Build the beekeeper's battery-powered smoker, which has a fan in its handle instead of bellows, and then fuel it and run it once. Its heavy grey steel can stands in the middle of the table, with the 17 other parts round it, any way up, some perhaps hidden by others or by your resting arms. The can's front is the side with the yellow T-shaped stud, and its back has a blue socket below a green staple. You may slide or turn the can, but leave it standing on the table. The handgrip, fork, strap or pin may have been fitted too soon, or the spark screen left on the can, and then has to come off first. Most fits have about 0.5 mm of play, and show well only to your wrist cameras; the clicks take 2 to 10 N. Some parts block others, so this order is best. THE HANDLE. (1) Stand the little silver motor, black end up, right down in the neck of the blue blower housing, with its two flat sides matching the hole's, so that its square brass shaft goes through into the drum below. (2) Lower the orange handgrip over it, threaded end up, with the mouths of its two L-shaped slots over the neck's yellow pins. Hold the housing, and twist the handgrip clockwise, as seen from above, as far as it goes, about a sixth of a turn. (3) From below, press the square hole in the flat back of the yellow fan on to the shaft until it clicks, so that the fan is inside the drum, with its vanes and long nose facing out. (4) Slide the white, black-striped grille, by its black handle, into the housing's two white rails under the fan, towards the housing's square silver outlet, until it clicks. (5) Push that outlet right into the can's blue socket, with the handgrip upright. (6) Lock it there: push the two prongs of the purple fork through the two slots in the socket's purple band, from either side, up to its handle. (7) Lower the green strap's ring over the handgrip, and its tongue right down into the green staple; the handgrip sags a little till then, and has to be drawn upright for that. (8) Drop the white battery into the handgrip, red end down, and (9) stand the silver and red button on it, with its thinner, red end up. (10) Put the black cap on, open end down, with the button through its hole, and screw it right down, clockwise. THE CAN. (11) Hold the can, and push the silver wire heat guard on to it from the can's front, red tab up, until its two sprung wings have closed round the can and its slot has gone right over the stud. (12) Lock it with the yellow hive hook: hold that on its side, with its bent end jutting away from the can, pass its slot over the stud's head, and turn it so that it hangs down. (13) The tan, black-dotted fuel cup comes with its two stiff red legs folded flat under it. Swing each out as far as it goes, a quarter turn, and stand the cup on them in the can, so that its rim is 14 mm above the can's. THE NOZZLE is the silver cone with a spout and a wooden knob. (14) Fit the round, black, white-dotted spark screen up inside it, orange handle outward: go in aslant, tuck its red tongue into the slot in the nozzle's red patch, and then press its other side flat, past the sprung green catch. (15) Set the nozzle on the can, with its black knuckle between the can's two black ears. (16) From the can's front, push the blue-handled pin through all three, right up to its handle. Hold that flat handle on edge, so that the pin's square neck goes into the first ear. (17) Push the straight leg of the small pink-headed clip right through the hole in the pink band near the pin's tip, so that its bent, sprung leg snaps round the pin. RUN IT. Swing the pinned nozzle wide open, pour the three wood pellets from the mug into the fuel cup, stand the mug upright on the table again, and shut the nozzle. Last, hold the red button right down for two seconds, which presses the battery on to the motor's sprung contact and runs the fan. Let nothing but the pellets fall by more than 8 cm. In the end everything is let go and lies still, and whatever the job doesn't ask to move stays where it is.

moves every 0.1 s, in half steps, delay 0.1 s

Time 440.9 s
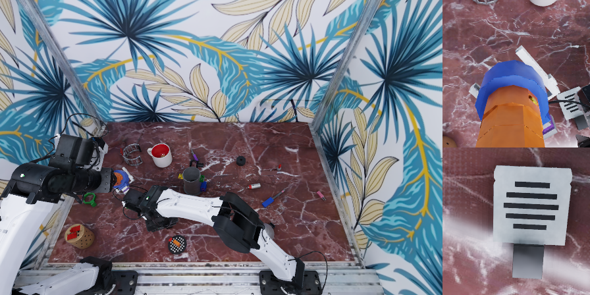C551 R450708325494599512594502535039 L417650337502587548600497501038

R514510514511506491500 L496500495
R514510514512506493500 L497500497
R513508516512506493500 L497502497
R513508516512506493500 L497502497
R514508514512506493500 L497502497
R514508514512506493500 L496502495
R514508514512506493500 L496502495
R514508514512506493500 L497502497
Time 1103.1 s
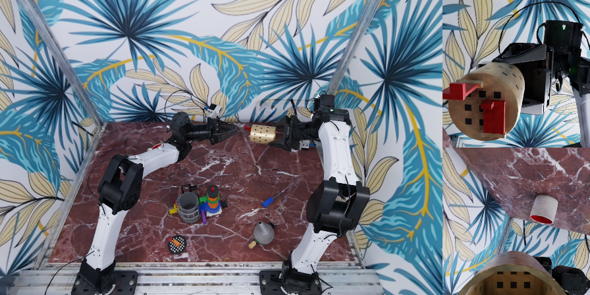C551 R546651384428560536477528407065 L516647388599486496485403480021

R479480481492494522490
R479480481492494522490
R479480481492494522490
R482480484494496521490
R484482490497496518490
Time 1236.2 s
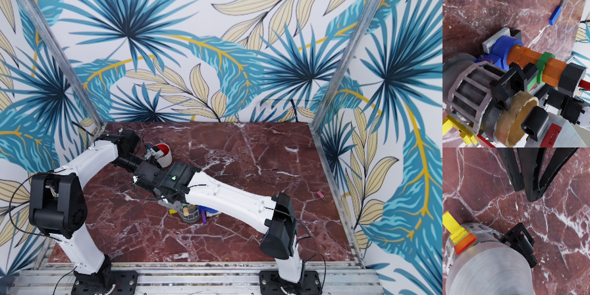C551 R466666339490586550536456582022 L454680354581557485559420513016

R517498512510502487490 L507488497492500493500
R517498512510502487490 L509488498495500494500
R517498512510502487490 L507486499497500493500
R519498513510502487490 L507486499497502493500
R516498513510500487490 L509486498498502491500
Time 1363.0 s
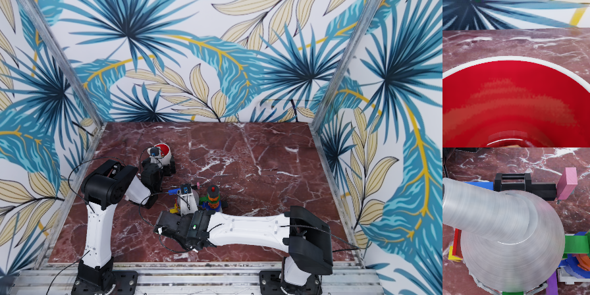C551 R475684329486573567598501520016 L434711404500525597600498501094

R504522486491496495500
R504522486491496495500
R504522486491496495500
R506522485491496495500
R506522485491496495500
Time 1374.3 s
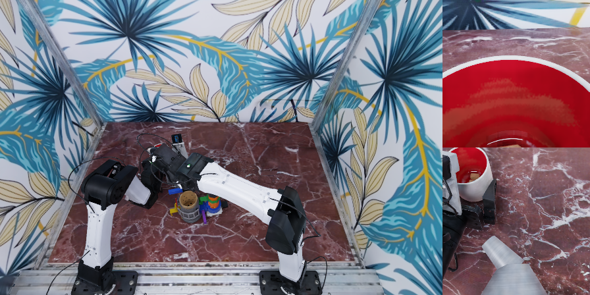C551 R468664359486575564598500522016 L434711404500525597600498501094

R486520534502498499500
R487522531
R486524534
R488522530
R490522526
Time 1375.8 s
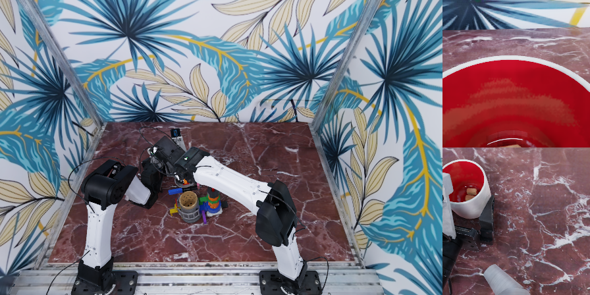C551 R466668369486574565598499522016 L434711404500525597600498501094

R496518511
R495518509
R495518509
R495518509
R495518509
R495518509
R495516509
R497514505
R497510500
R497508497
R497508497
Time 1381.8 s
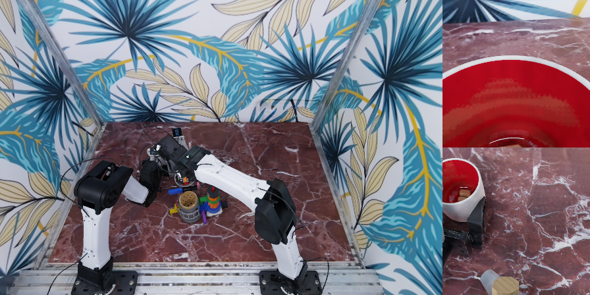C551 R468669370485575564597499524029 L434709403499532595600500501083

R564414407490454513500 L511322486514504504490
R565430406486450511500 L518338452509508518490
R561442410485448510500 L524362421503512529490
R553458416485450507500 L532392387496516542490
R547468415485450504500 L532408371493518552490
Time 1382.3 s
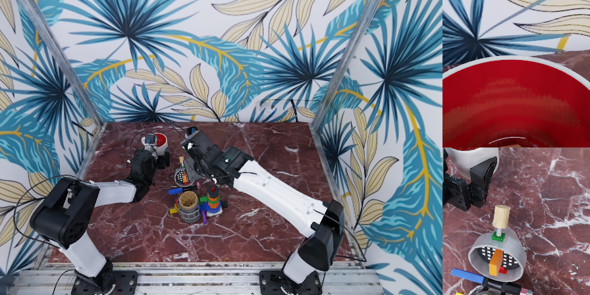C551 R481652355464575555588509546029 L437683394502531595600508495083

R541474423485454504500 L529416364493518558490
R539476427487458503500 L523418363492516560490
R532482435487464503500 L517422365491514562490
R526486440488468502500 L510430366489512563490
R519490451490474503500 L501434378491508559490
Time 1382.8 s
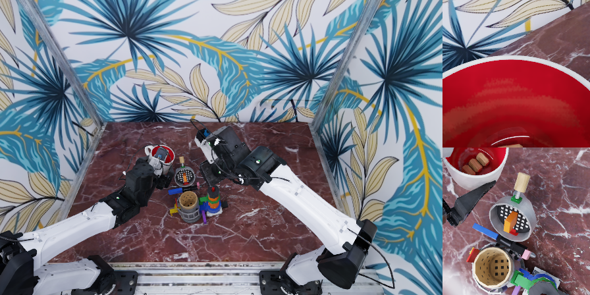C551 R489646345451576542576514563029 L447669365509540591588539474083

R514492460491480502500 L499426390494504553490
R509492470494486502500 L489426411500500544490
R505492475495490504500 L484430423503496539490
R504490479498492504500 L475454443505492529490
R503490482498494504500 L472472459506490521490
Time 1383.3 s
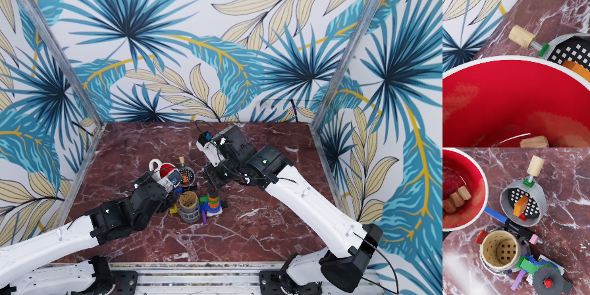C551 R491646341449578536572515568029 L453663344507551586566562458083

R505490483498494504500 L471498480509486511490
R505492483498494504500 L474512493513486503490
R505492483498494504500 L478524502513486497490
R505492483498494504500 L484528505515488493490
R505492483498496504500 L493508511518488488490
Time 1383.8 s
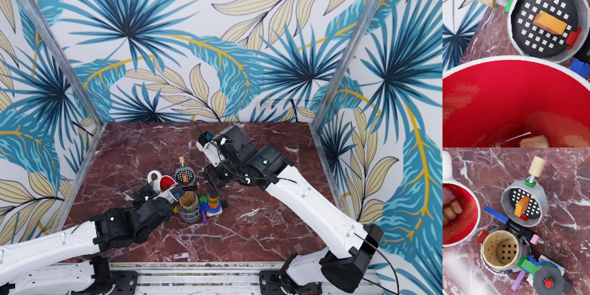C551 R491645341449578536571515568029 L450671338501554584558568455083

R505492483498496504500 L499494514519488485490
R505492483495496504500 L501482514520488484490
R503494485495496504500 L500482516519488485490
R503494485497496503500 L499480514518490488490
R503494485498496504500 L499478514517490489490
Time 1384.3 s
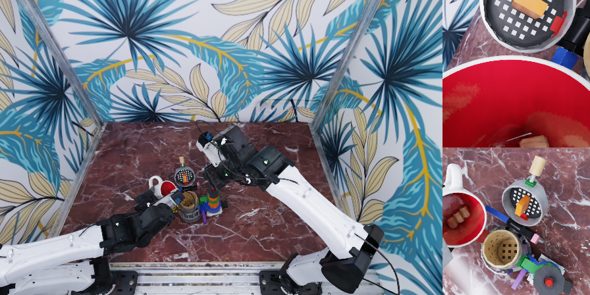C551 R491645341448578536571515569029 L450679338501554584559568456083

R504492486498496504500 L499470514515490490490
R504494486498496504500 L497466513517490492490
R504492486498496504500 L496466514515490493490
R503494485498496504500 L494466512515490493490
R503492485498496504500 L494466512515490493490
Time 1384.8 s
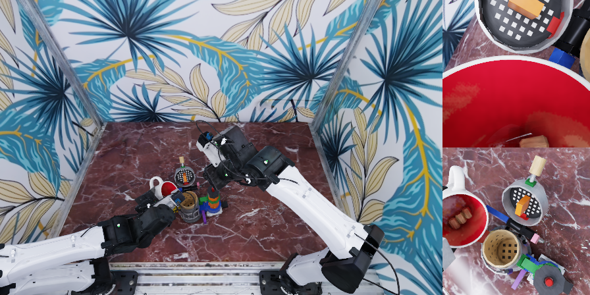C551 R491645341448578536571515569029 L450680338502553585560567456083

R504494486498496504500 L494466512515490493490
R503492487498496504500 L494468512515490493490
R501492486498496504500 L494466512515490493490
R503492487498496504500 L494468512515490493490
R503492487498496504500 L494468512515490493490
R501492486498496504500 L494468512515490493490
R501492486498496504500 L493468511513490494490
R504492486498496504500 L493468511513490494490
R503492487498496504500 L493468511513490494490
R503492487498496504500 L493468511513490494490
R504492486498496504500 L493468511513490494490
R501492486498496504500 L493468511513490494490
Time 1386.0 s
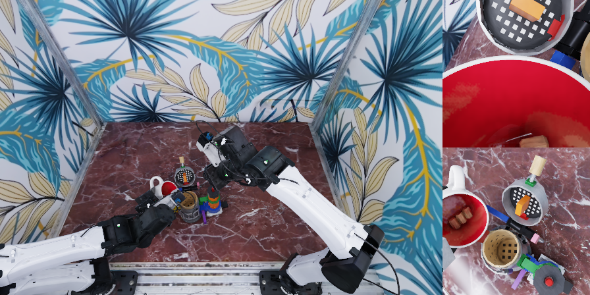C551 R491645341448578536571515569029 L450680338502553585560567457083

R503492487498496504500 L495470509513490494490
R503492487498496504500 L496474508511492494490
R503492487498496504500 L501478507508496494490
R503492485498496504500 L502480506506498495490
R503492487498496504500 L504482505506498495490
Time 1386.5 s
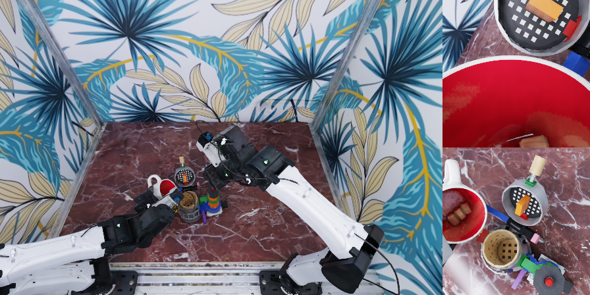C551 R491645341448578536571516569029 L449678339499550587562568461083

R503494487 L503482503505498496490
R503496487 L503484503505498496490
R504496489 L503484503
R504496489 L503484503
R504496489 L503486503
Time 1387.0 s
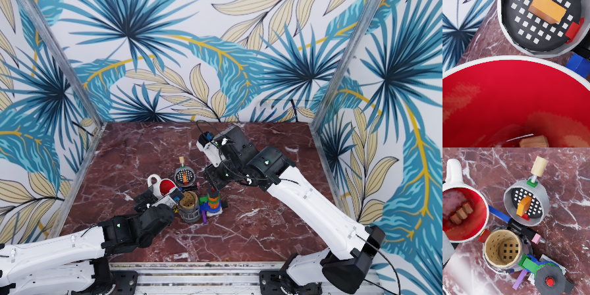C551 R491645340448577536571516569029 L449678339499549587562568462083

R502496490 L503486503
R502496490 L503486503
R502498490 L503486503
R502500490 L503484503
R504500492 L503486503
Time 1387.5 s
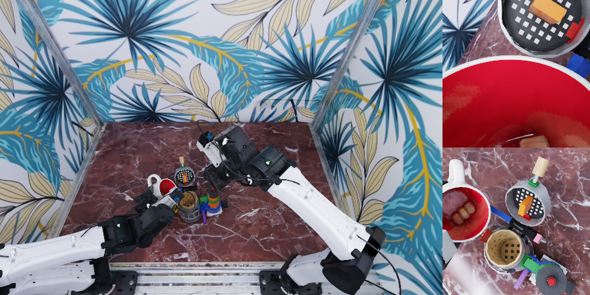C551 R491644340447577535570516569029 L449678339499549587562568462083

R502500493 L503486503
R502500493 L504486502
R502500493 L504488502
R502500493 L504488502
R502500493 L504488502
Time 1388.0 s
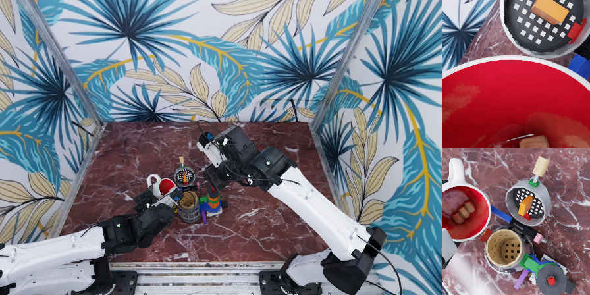C551 R491644340447577535570517569029 L449677339499549587563569463083

R502500493 L504488502
R502500493 L504488502
R502500493 L504488502
R502500496 L503490500
L501494502
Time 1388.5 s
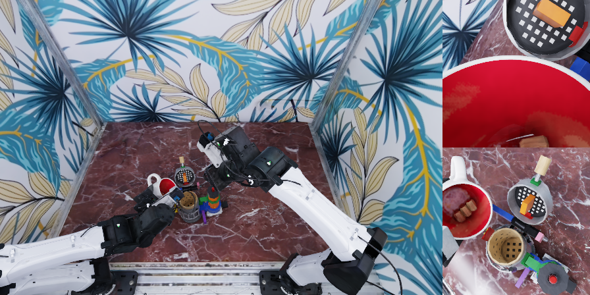C551 R491644339447577535570517570029 L449677339499548588563568463083

hold
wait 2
L501498502500504510490
L505498503501510520490
L508498507498512530490
L508500509498514535490
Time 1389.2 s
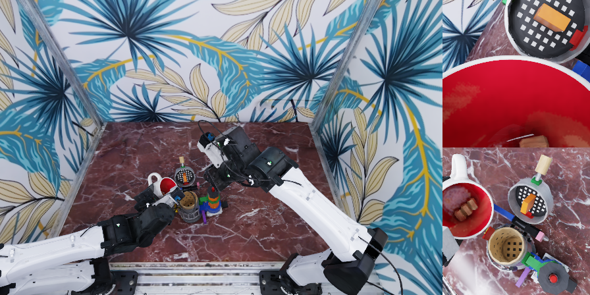C551 R491644339446577534570517570029 L450676340499547588560570463083

L509504511497516541490
L505508509497516544490
L508508509497518544490
L509506511497518544490
L510506510497518544490
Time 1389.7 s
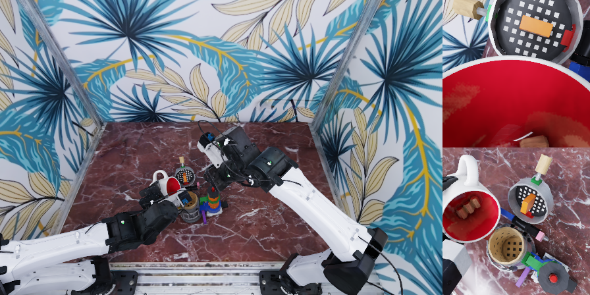C551 R491644339446577534570517570029 L452675341499547588541581457083

L512506511496516542490
L512506511497516541490
L509506511496518542490
L508506509497518544490
L510504510497518544490
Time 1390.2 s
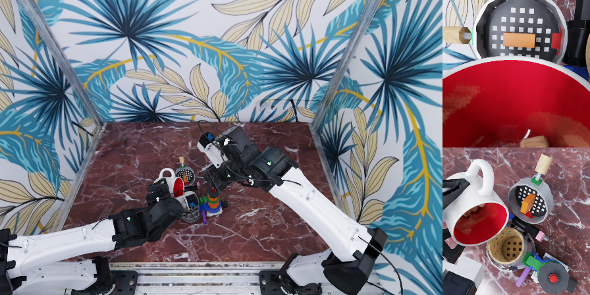C551 R491644339446577534570517570029 L455674343498547588518587454083

L506506508498514532490
L501508504498508523490
L497510503497504515490
L497510503498502510490
L497510503496502508490
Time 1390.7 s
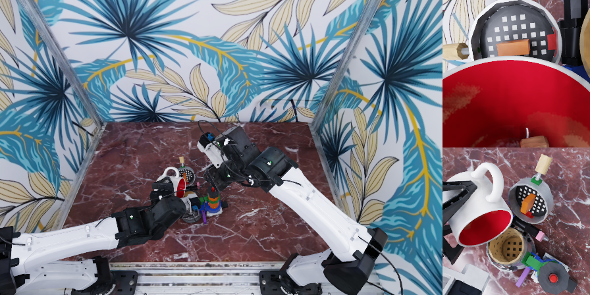C551 R491644339446577534570517570029 L457673343497547588503588453083

L497510503498500507490
L497510503498500507490
L497510503498500507490
L497510503498500507490
L497510503497500505490
L497510503497500505490
L497510503497500505490
L497510503497500505490
L498510504496502511490
L499508506498504517490
L499508506498508520490
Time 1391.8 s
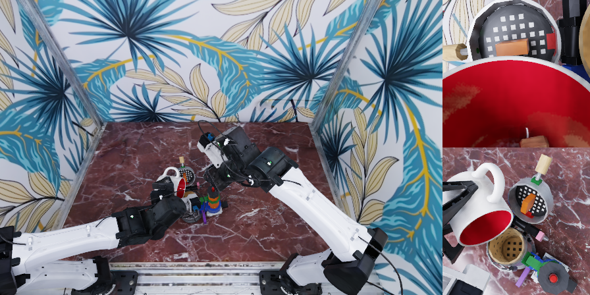C551 R491644339446577534570517570029 L457674344497547588501588453083

L499504506498508523490
L502502506499508521490
L505502506499510521490
L504502505499510521490
L504500505499510521490
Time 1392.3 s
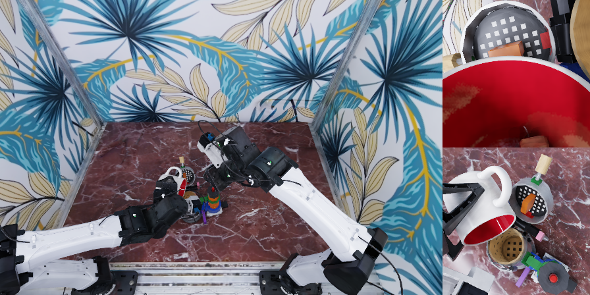C551 R491644339446577534570517570029 L457674344496547588488587453083

L507500505498510520490
L508498507498510520490
L508500504498510520490
L508502504498510520490
L507504502499510521490
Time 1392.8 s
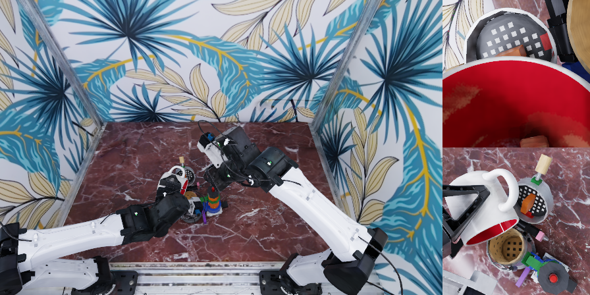C551 R491644339446577534570517570029 L459672345496547588476585454083

L507502502498512523490
L507502502499512521490
L510498502499512521490
L511500501498512520490
L513500503498512520490
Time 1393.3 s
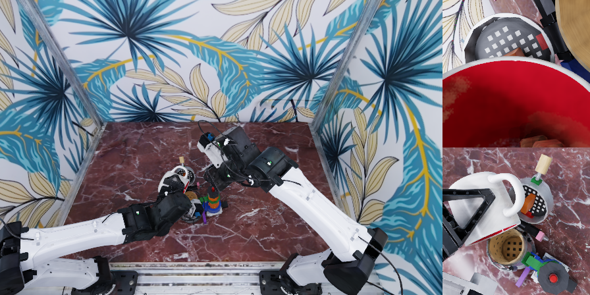C551 R491644339446577534570517570029 L460672346496546589464582456083

L511502501498512520490
L512504498499512521490
L512504498499512521490
L512502498499512521490
L513500500498512520490
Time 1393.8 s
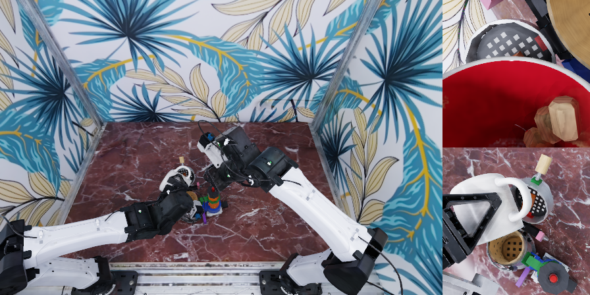C551 R491644339446577534570517570029 L461672347496546589452577458083

L513498500498512520490
L513500497499514521490
L512504496498514523490
L512506496498514523490
L513506494498514523490
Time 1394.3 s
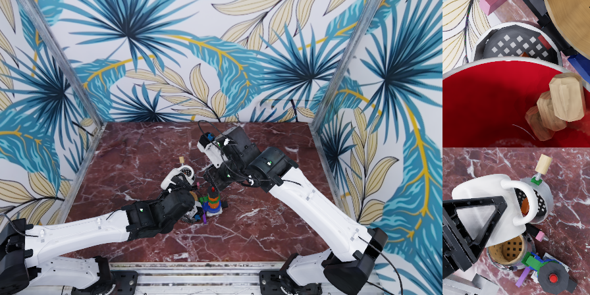C551 R491644339446577534570517570029 L463670347496545589442572461083

L513504494499514521490
L515504493499514521490
L513504494499514521490
L515502496499514521490
L513502494499514521490
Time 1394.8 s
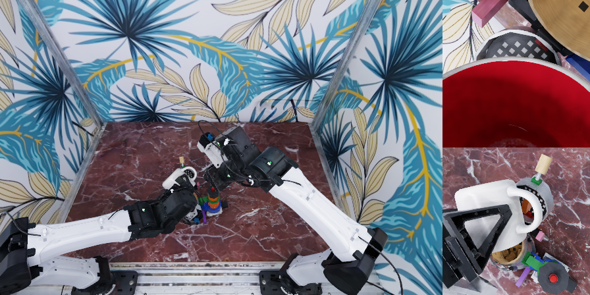C551 R491644339446577534570517570029 L464670347497545589432565465083

L515502496499514521490
L515504493499514521490
L513504494499514521490
L513504494499514521490
L513504494499514521490
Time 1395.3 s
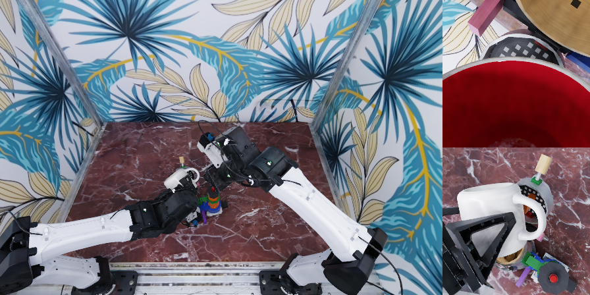C551 R491644339446577534570517570029 L466670347499545589423557470083

L512504496500510516490
L511504494499508511490
L508504494499506506490
L506504495
L506506495
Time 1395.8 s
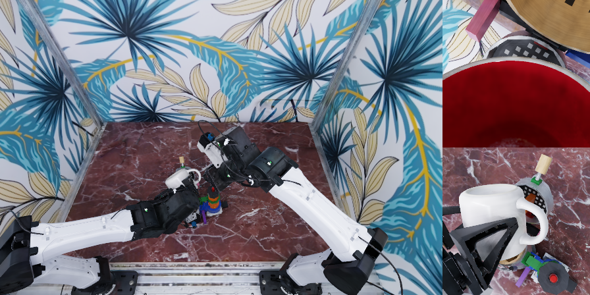C551 R491644339446577534570517570029 L467670347499544590418552474083

L506504495
L506506495
L505506496
L506506495
L506506495
L505506496
L505506496
L506506495
L493506495498490478490
L483506495499478457490
L472506494498466437490
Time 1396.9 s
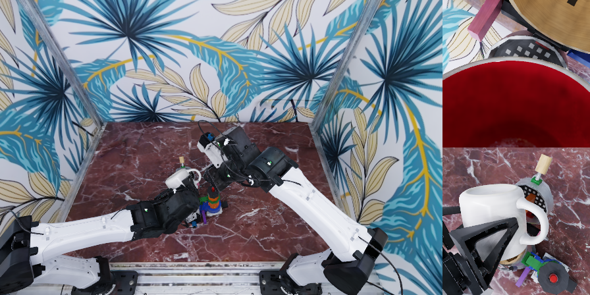C551 R491644339446577534570517570029 L467669347499544590421554472083

L462508492498460427490
L454514491498458422490
L448522490498456422490
L449526487497456420490
L453524487499456419490
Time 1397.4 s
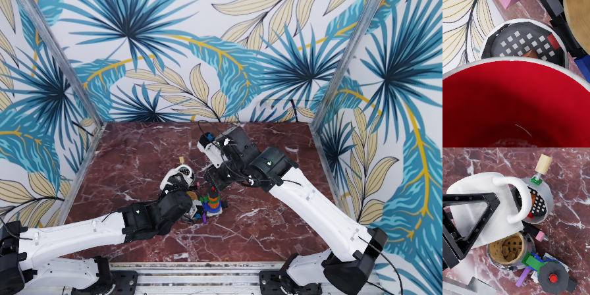C551 R491644339446577534570517570029 L461669346498545589458581459083

L456520484499456416490
L456522484499456416490
L458522480500458415490
L457524478499460416490
L460522476499462416490
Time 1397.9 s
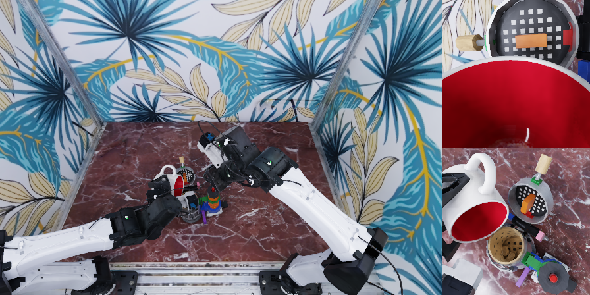C551 R491644339446577534570517570029 L454671343498545589513588455083

L464520475500462415490
L469522474499464413490
L475524472498468414490
L481522479498476440490
L490520485497486464490
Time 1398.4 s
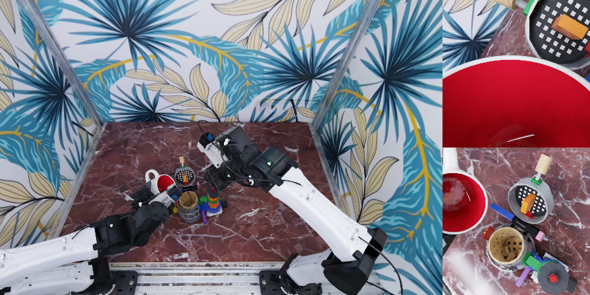C551 R491644339446577534570517570029 L449671340501544590561571465083

L497522490497494484490
L495524491496498495490
L495524491
L495522491
L495522491
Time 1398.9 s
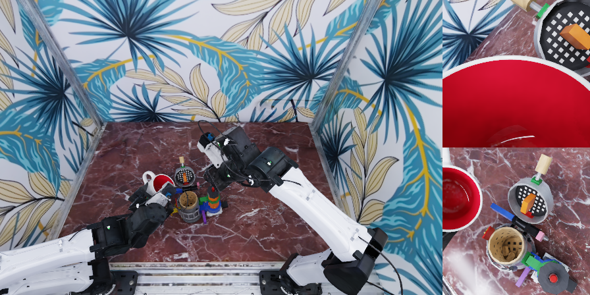C551 R491644339446577534570517570029 L448671339503544590574560469083

L495522491
L495524491
L495522491
L495520494
L495516494
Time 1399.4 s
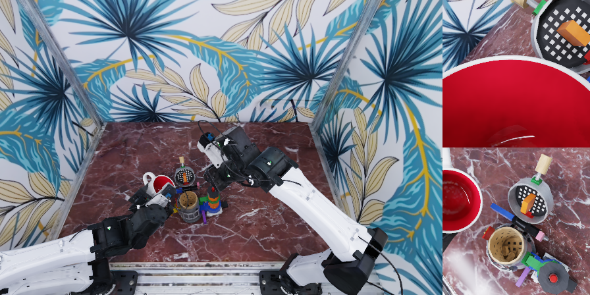C551 R491644339446577534570517570029 L448672339503544590574559469083

L495516494
L495516494
L495514494
L495514494
L496512495
L495510497
L495510497
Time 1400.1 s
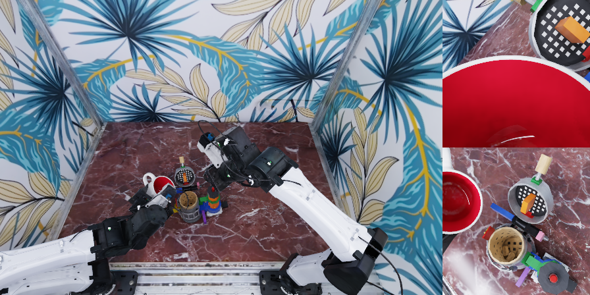C551 R491644339446577534570517570029 L448673338503544590574560468083

L497510497
L497508497
L497508497
L497508497
L497508497
L497508497
L497506497
L499504498
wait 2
L497484500
L499470498
